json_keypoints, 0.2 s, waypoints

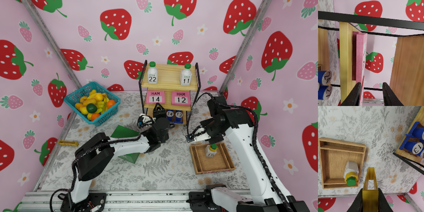R 240 -272 215, 26 9 -96, 91 30 27, 17. L 411 -56 222, 99 11 -1, 0 8 100, 32. Camera -52 -59 791, 63 0 -77, -1 -100 0
{"right": {"points": [208.9, -282.2, 331.0, 222.8, -277.5, 210.4, 256.6, -266.4, 220.4]}, "left": {"points": [292.1, -70.1, 222.3, 411.2, -54.3, 247.5, 411.3, -58.5, 195.6]}}

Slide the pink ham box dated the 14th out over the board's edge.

{"right": {"points": [208.8, -282.0, 330.9, 230.6, -274.9, 212.7, 248.9, -268.9, 218.1]}, "left": {"points": [292.1, -74.4, 198.7, 412.0, -60.1, 220.5, 410.4, -60.6, 169.1]}}
